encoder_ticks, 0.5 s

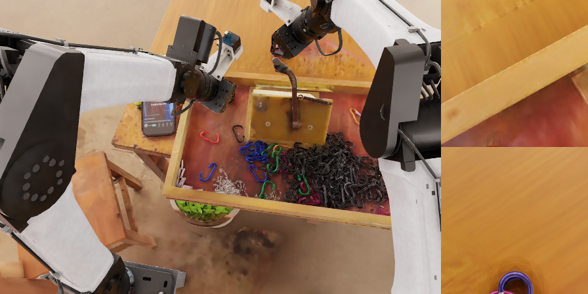R joints 16 151 133 -46 -19 -33, 569 -17 19, 31 42 -85, 79 -61 -1, 46. L joints -13 110 60 -8 8 12, 424 104 14, 48 -25 -84, -48 -88 0, 46. Camera 62 7 558, 38 14 -91, 16 -98 -8
2227,3769,3564,1523,1837,1677,46,1895,3303,2729,1961,2138,2189,46

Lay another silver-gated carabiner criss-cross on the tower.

2227,3768,3553,1536,1838,1678,43,1896,3299,2730,1952,2148,2190,45
